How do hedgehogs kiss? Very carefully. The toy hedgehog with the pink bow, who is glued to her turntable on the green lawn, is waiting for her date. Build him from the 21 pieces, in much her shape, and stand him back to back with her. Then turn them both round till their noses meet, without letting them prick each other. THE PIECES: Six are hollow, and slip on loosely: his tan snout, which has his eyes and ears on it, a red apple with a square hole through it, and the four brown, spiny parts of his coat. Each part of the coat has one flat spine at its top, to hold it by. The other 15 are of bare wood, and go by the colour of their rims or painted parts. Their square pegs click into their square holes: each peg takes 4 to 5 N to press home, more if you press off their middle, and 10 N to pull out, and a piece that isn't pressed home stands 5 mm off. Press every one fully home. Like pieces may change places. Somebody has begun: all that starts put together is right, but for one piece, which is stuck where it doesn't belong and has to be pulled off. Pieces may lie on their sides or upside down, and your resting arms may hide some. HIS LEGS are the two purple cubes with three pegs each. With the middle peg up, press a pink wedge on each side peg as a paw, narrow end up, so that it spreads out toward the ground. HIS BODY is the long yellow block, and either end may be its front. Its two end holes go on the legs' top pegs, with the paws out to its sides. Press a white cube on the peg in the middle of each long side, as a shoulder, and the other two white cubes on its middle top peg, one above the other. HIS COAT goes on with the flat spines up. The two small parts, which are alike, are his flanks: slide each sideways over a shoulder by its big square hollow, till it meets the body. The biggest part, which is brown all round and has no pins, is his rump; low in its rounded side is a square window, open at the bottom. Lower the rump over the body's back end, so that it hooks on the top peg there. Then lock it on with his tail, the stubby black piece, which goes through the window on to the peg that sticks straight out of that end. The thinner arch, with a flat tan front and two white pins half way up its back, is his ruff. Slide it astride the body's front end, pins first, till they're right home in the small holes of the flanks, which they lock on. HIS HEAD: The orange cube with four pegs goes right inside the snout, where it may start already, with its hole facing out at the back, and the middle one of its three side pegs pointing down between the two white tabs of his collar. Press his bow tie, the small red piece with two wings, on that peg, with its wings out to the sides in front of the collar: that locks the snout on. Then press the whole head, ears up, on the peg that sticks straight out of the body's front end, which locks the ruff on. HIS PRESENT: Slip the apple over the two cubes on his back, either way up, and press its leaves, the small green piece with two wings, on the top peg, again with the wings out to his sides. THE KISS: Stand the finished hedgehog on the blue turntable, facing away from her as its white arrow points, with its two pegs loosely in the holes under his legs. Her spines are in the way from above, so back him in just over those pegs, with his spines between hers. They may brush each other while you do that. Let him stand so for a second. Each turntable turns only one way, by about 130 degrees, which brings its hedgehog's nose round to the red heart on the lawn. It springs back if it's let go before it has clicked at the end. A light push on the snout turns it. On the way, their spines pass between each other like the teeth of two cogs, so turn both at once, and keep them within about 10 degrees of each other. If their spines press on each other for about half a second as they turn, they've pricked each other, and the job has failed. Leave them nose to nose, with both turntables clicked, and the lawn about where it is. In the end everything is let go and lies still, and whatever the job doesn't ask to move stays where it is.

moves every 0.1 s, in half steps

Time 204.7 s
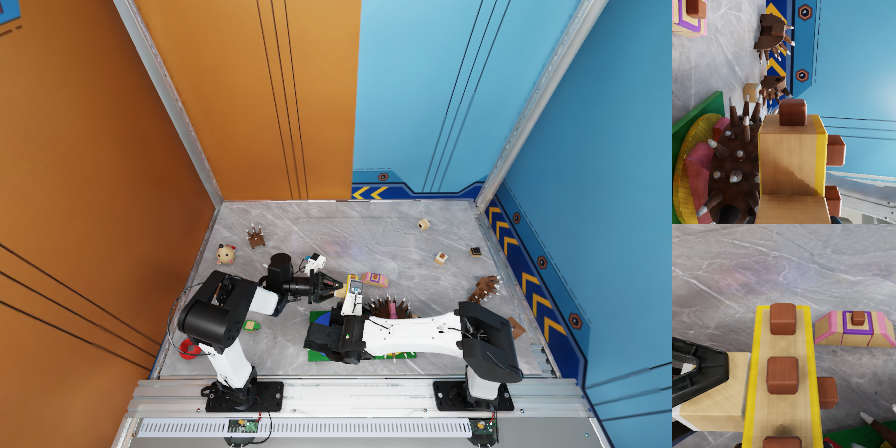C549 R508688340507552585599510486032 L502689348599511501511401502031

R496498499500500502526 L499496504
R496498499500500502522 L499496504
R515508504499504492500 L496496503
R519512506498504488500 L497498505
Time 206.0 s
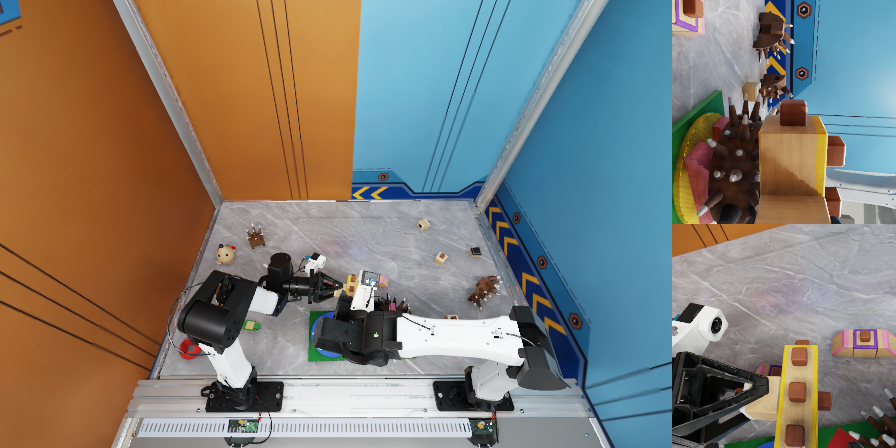C549 R511668336495552585597523492056 L502689348599511500511401501031

R574540553489492463500 L499498504
R570544553487488465500 L499498504
R581544562484488468500 L499498504
R568536551486492472500 L499498504
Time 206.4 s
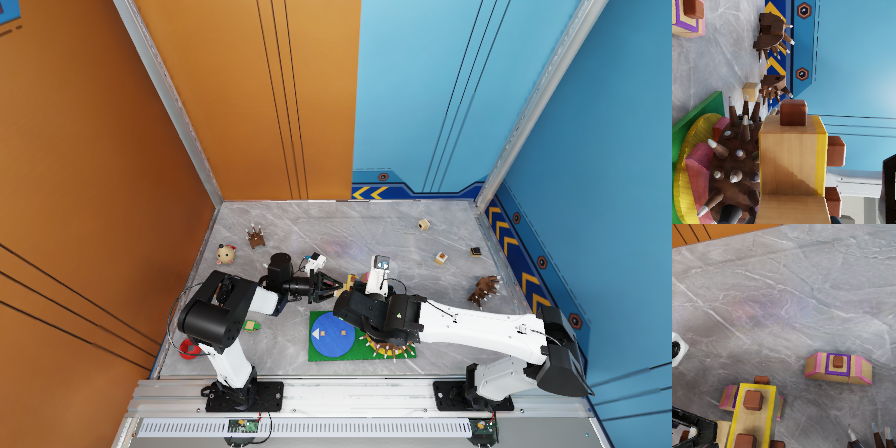C549 R520668345495555584598518494056 L502689348599511500511401501031

R559538549486488474500 L499498504
R559548549482484472500 L499498504
R575554559480484470500
R560548544482488474500
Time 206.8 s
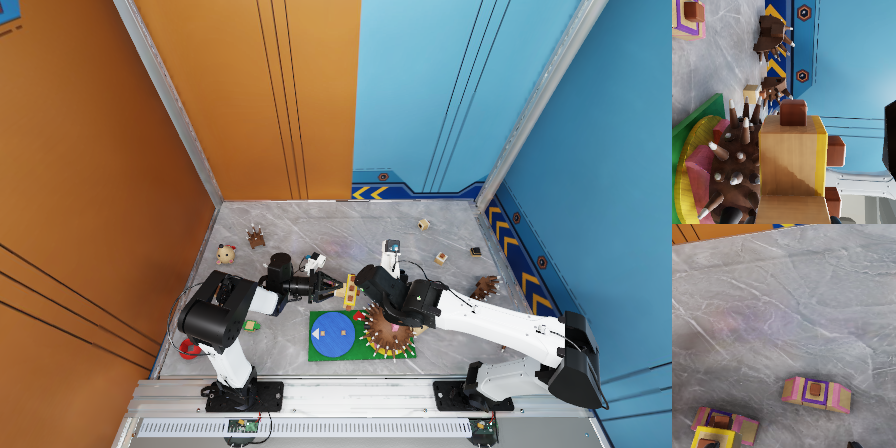C549 R528667355494557582599514497056 L502689349599511501511401500031

R552546541483486476505
R552550543481484476505
R568554557479486477500
R560552540481488480500
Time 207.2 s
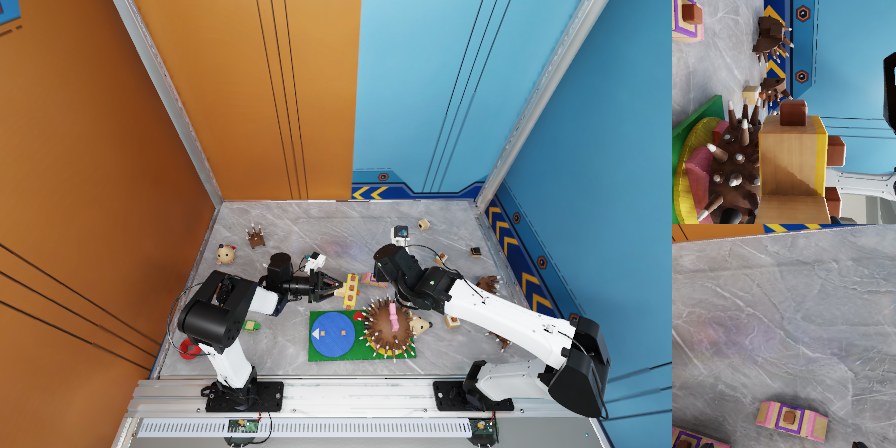C549 R536667364493559580599510501060 L502688349599511501511401500031

R551550537481484482500
R552552539479482483500
R564552552477484483500
R551552537478488485500
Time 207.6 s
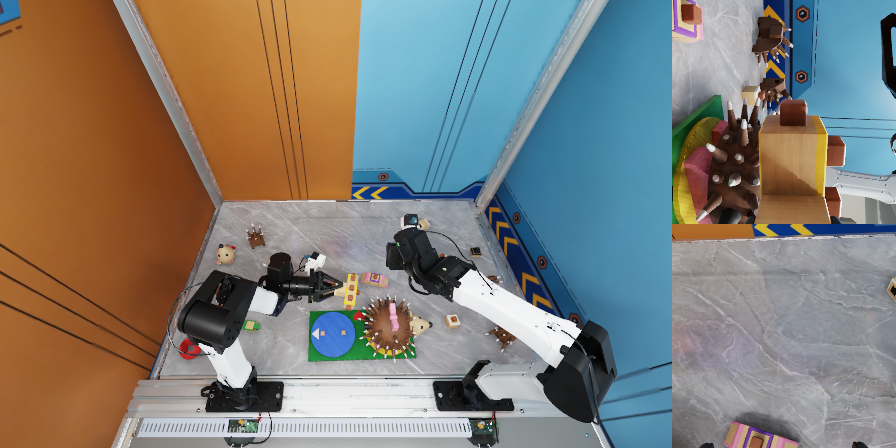C549 R545667372491561579600507505060 L502688349599511501511401500031

R544552539478486485500
R543550547476484487500
R555546561476484487500
R546544544479488491500
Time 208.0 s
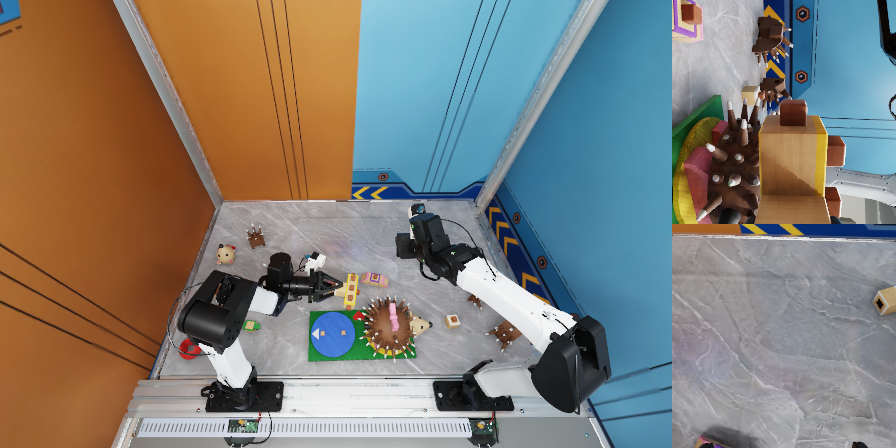C549 R552668381490564576599504509060 L502688349599511501511401500031

R540546541479486491506
R542548543477484491506
R554548557475484491500
R550552540475490491500
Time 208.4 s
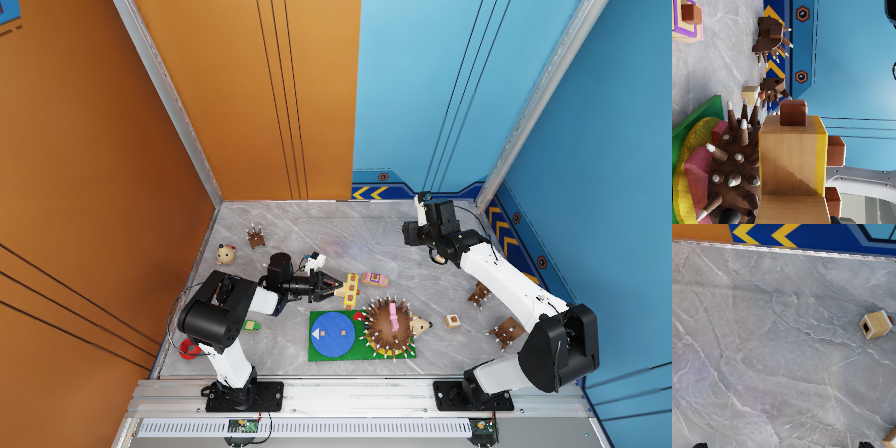C549 R559666391488565575599502514065 L502688349599511501511401500031

R547556534473488492500
R547560534471486492500
R557560547469484494500
R553564531471490494500
